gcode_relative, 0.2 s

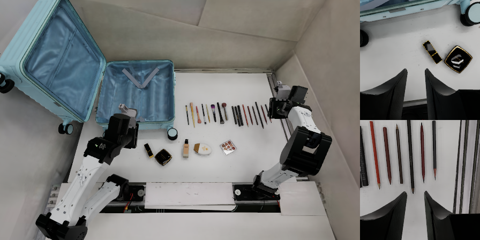R 368 -430 111, 63 1 -78, 2 -100 0, 28. L 198 248 189, 66 -11 -74, -18 -98 -1, 28. Camera -168 40 965, 51 0 -86, -1 -100 0

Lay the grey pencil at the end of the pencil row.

T1 G91 G1 X-10.0 Y7.6 Z13.8 A0.0 B-0.1 C-0.1 S28.1
T2 G91 G1 X0.0 Y0.0 Z0.0 A0.0 B0.0 C0.0 S28.2
